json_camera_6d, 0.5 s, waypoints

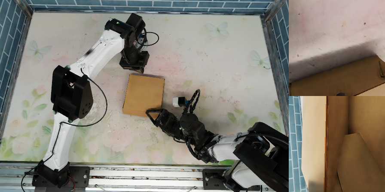R 36 79 820, -75 -32 57, 43 42 80, 81. L -10 -103 866, 34 43 84, 91 7 -40, 0. Camera 839, 0 -36 -93
{"right": {"position": [0.036, 0.079, 0.820], "rotation": [0.499, -0.848, 0.179, 0.427, 0.420, 0.801], "gripper": 0.081}, "left": {"position": [-0.010, -0.103, 0.866], "rotation": [0.228, -0.902, 0.366, 0.913, 0.067, -0.403], "gripper": 0.000}}

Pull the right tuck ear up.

{"right": {"position": [0.032, 0.069, 0.819], "rotation": [0.541, -0.823, 0.176, 0.401, 0.436, 0.806], "gripper": 0.082}, "left": {"position": [-0.011, -0.104, 0.861], "rotation": [0.222, -0.909, 0.354, 0.914, 0.069, -0.399], "gripper": 0.000}}
